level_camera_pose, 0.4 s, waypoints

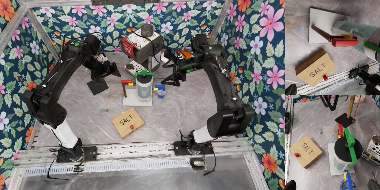R 94 561 460, -80 59 12, 15 0 99, 90. L -163 630 487, 47 88 6, 87 -47 12, 87. Camera 875, -1 85 53, 100 1 0
R524640365420559512515500599090 L459657372547588506587453512087

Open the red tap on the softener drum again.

done
